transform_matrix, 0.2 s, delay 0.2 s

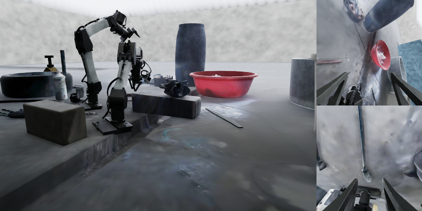R 269 173 174, -8 17 -98, -6 -98 -17, 52. L 356 333 496, 85 18 -50, 52 -43 73, 94. Camera -331 -1163 394, 50 84 -23, 86 -51 -1
right matrix: 0.995 -0.064 -0.076 0.269 -0.049 -0.983 0.174 0.173 -0.086 -0.170 -0.982 0.174; gripper: 0.052
left matrix: 0.080 0.524 0.848 0.356 0.883 -0.432 0.184 0.333 0.463 0.734 -0.497 0.496; gripper: 0.094

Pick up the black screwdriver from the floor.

right matrix: 0.990 -0.076 -0.122 0.262 -0.051 -0.979 0.196 0.193 -0.134 -0.188 -0.973 0.160; gripper: 0.045
left matrix: 0.066 0.486 0.871 0.358 0.881 -0.438 0.178 0.332 0.468 0.756 -0.458 0.508
